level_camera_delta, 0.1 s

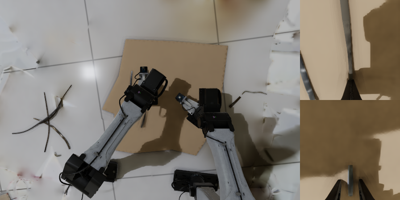R 168 727 -97, -1 100 0, 61 0 79, 29. L -50 718 -35, 0 100 -2, 100 0 2, 2. Camera 746, -5 100 -7, 100 5 0

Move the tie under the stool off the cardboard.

R500505501499500500501 L500500500500500500498
